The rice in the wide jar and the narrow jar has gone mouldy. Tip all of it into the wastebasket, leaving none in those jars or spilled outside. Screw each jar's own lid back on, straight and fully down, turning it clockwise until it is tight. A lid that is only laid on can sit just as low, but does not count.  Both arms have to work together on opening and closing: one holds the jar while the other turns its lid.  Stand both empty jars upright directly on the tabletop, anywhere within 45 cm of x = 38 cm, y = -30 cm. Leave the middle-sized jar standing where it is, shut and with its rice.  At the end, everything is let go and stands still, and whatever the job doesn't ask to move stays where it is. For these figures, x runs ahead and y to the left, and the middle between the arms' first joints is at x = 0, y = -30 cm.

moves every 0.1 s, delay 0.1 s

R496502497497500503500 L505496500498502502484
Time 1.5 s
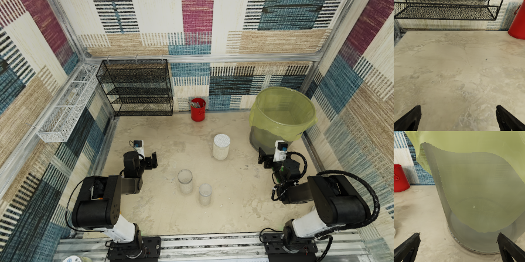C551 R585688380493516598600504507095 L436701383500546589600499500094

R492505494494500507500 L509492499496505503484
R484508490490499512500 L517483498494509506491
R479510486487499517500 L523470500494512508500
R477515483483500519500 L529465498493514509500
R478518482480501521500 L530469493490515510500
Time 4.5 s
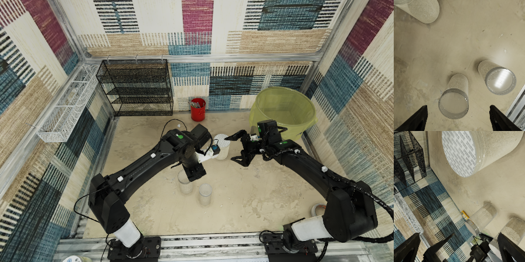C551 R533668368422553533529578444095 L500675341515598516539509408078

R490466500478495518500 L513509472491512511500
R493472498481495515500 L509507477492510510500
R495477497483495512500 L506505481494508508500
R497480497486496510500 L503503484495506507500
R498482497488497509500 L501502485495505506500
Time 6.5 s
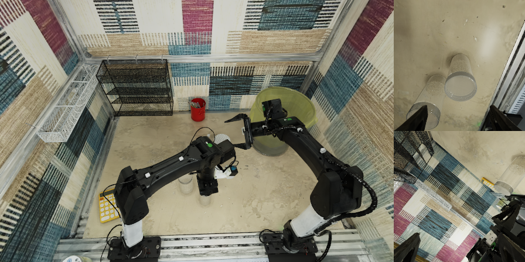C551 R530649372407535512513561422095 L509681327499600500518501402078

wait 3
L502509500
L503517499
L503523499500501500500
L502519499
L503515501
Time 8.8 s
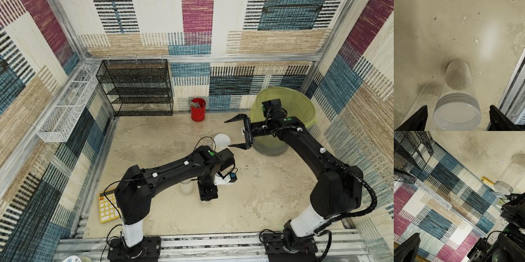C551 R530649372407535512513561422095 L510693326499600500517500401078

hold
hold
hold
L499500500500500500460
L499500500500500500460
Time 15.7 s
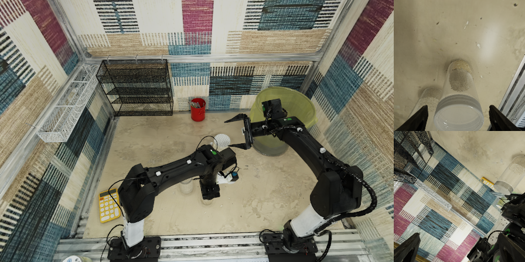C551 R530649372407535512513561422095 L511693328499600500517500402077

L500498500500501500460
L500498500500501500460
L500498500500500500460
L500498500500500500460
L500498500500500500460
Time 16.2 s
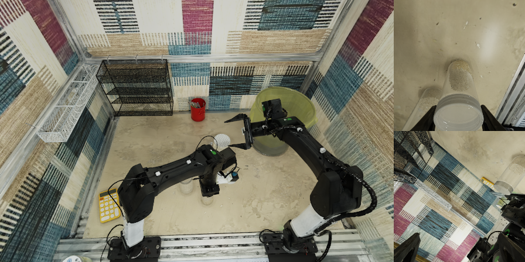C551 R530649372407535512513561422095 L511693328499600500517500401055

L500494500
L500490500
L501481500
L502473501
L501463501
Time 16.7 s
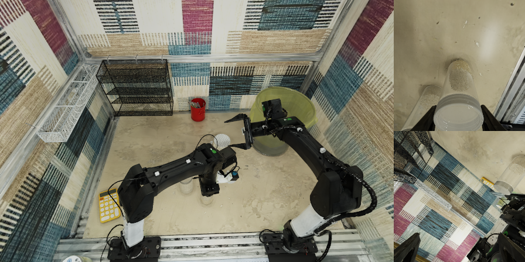C551 R530649372407535512513561422095 L511691327499600499517500401055

L499457499501500499490
L497466498
L498475505504500499490
L500481514509501497490
L501477526515502494490
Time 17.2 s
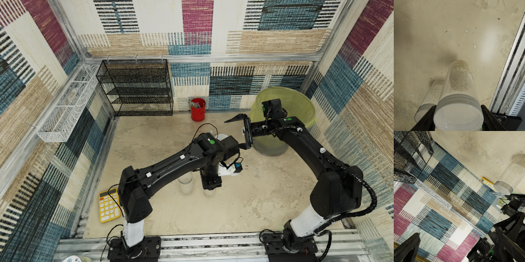C551 R530649372407535512513561422095 L513677329503600503516502401055

L502469537521503490490
L504471533519502491490
L502469539521501490490
L502469542522501491490
L501475539519501492490
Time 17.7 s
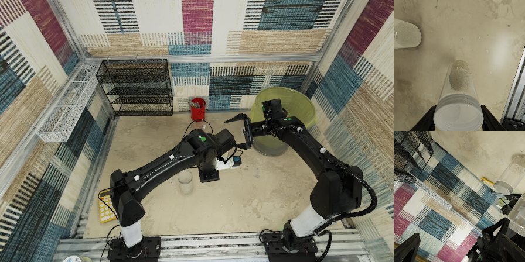C551 R530649372407535512513561422095 L513669336511598518512517402055

L500471541521501492490
L500468544523501491490
L501472539520501492490
L502469541522501491490
L504468543524501491490
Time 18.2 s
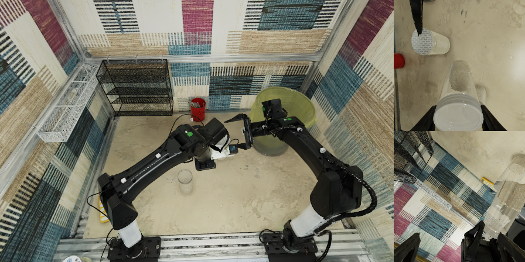C551 R530649372407535512513561422095 L512659347521591536511534407055

L505473538521500493490
L509468540523500491490
L513463542524501489490
L511468537521500490490
R486505501 L508474529516499492490
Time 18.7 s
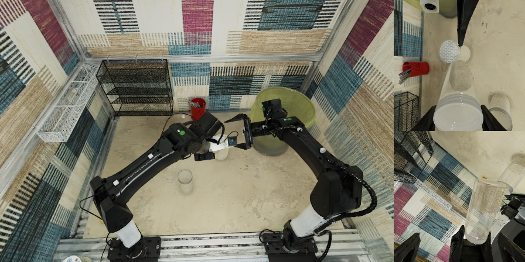C551 R530649372407535512513561422095 L513652356529581551510551414055

R475510502 L506481521512498494490
R469513503 L504486517509497495490
R472515501 L503488515508497495490
R478514503 L502489515507497495490
R482512504 L502489513506497496490
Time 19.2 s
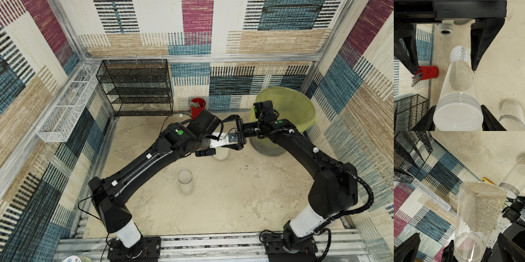C551 R523651373407535511514562423095 L514649359532576556510556418055

R482511503 L502490510505497496490
R483512501 L503492506504498497490
R486511500 L503494503502499498490
R488511500 L502497501
R489511499
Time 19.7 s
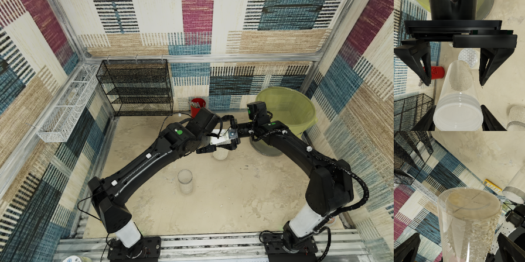C551 R517653374407534513512563423095 L515647363532572561514560422055

R488511499
R489511498
R491510498
R494509497
R496508497
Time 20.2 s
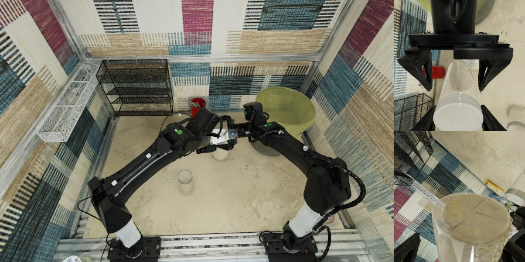C551 R514654375407534513512563423095 L515646363532572562515560422055

R496508497
R497508496 L500502499
R497508496 L499503499
R497507496 L499503499
R498504498 L499503500
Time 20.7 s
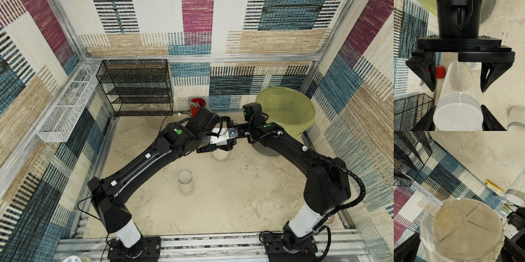C551 R513655374407535513512562422095 L515646363533571562515561422055

R499502500 L500503500
L500502500
L501502499
L501502500
L501502500
R500500500500500500460
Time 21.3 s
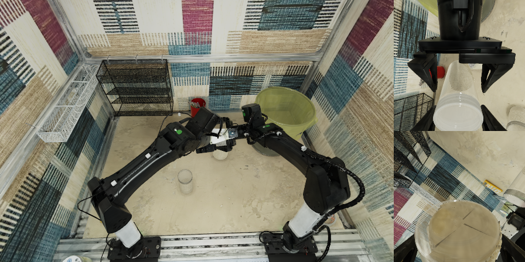C551 R513656374407535513512561422095 L515646363532572562515560422055

R500500500500500500460
R500500500500500500460
R500500500500500500460
R500500499500500500460
R500500499500500500460
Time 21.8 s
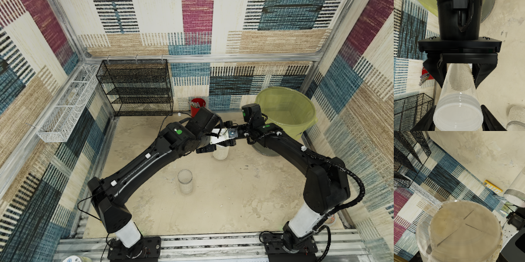C551 R513656374407535513512561422053 L515646363532572562515560422055

R500500500500500500460
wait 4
R500500499 L500501501492484485490
L500501501485468471490
L501501500478454458490
L501500501474446451490
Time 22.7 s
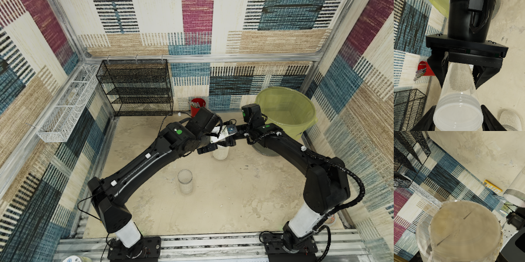C551 R513656374407535513512561422053 L515646363532572561534552421055

L501500501472442448490
L501500501472440447490
L500500501472440446490
L500500501472440446490
L499497498477450455490
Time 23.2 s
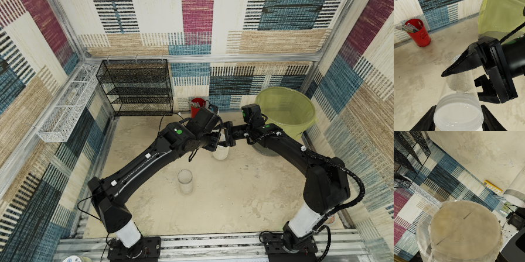C551 R513656374407535513512561421053 L515645364532572561592492462055

L498494495482461465490
L495488490486470473490
L492483486489476478490
L491482486492483484490
R500498499 L490481485495487487490
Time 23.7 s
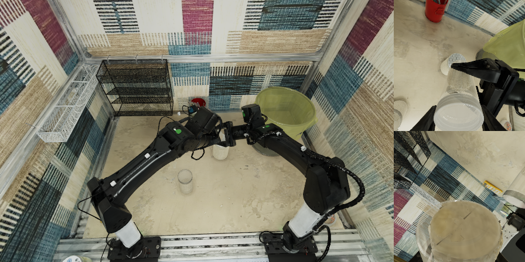C551 R513656374407536513512560421053 L514644364531573561588454510055

L490480484496490490490
R500498499 L489484484496492493490
R500498499 L488487485496493495490
R500497500 L487491485496494497490
R500497500 L487492485496494498490
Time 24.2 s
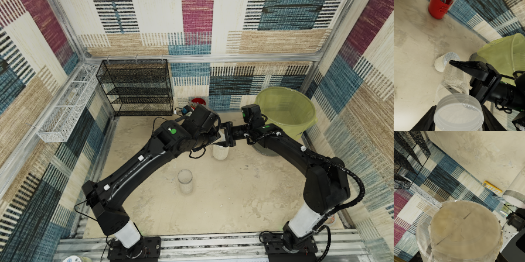C551 R513657374408536513512560421053 L514638361534571561580444522055

R500498500 L487491485497494498490
R500497499 L488491487498495499490
R500498500 L487494490499496500490
R500498500 L488496492
R500498500 L488497493
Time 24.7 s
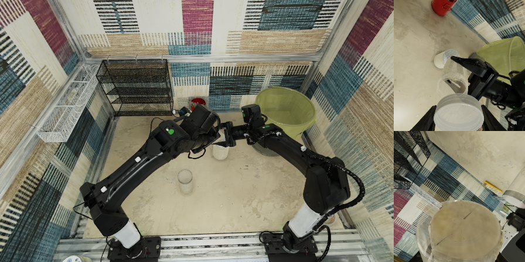C551 R513657374408536513512560421053 L513636359534572561576441527055

R500498500 L488498494
R500498500 L489499494500499503490
L490499494
L493500496
L497503498
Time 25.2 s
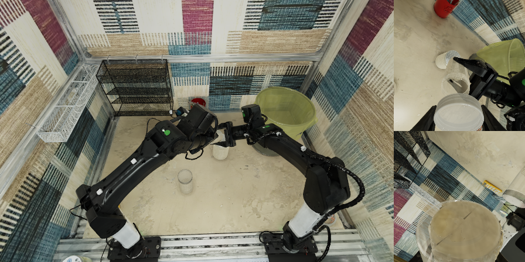C551 R513657374407535513512560421053 L511634357533571562576441528055

L499505500
L501504500
L501504501
L501503501
L501503501
L501502501
L501502501
L501502501
L502502501
hold
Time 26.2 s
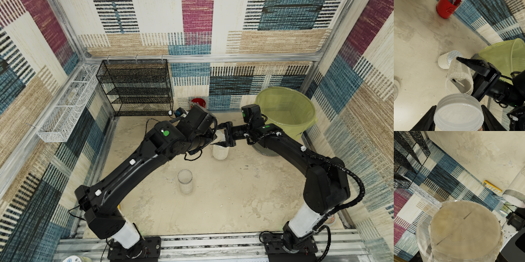C551 R513657374407535513512560421053 L510635357532572561577442528055

hold
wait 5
R502489508503502498490
R504480516505505497490
R513466528509510494490
R521463535510515491490
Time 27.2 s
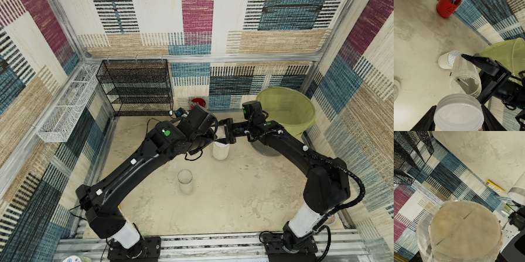C551 R513652375407535514512563423053 L510636357531573561577443528055

R535467538508519489490
R543473538506522488490
R551483534504522488490
R556487531502522489490
R554493525501520491490
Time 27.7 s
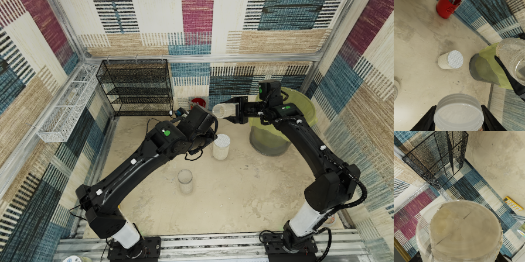C551 R526629389416536540501576435053 L510635357532572561577442528055

R551495521501518493490
R546496516502516494490
R531496510501511495490
R532492509503511497490
R536489510504511498490
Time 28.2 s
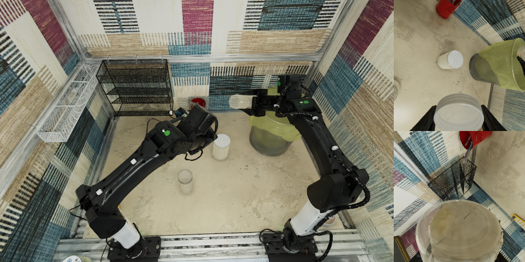C551 R543626397427539556493578437053 L510635357532572561577442528055

R544490513504513498490
R535493511504511498490
R533495511504511498490
R535494512505511499490
R542493514506513500490
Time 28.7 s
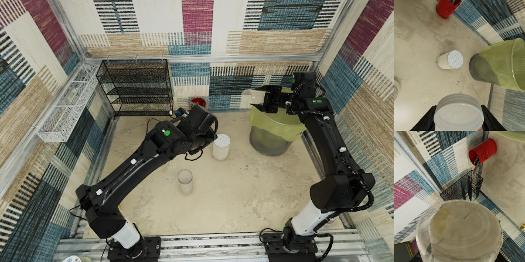C551 R556623400435538566487580441053 L510635357532572561577442528055

R535496513504511500490
R535499513504511500490
R536501515503511501490
R542501517504512502490
R534502514503510501490
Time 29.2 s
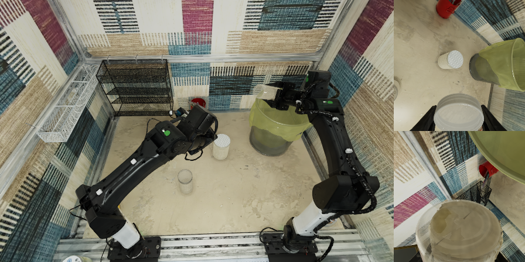C551 R570621404444533576480583448053 L510635357532572561577442528055

R533503515503510502490
R534504516503510502490
R541505519504512503490
R535507516502510503490
R533509518502509503490
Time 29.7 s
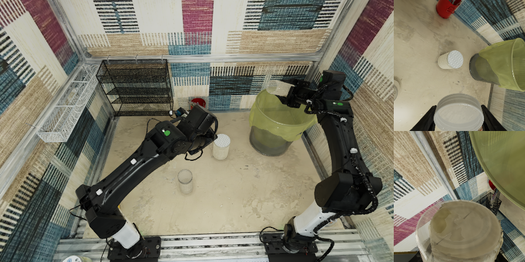C551 R583619408452529583474585455053 L510635357532572561577442528055

R530510519502509503490
R532513520502509503490
R532516520500509503490
R529517519500508503490
R523516518500507503490
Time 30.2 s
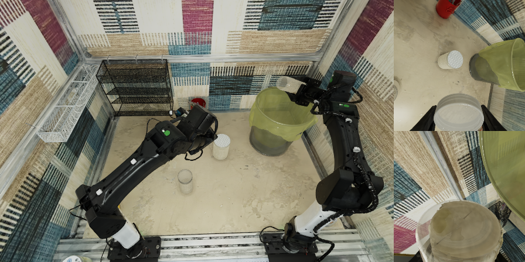C551 R594617411460523589468587463053 L510635357532572561577442528055

R520514516500506503490
R518515515499505502490
R518516514499505502490
R517516513498505502490
R517514513499505502490
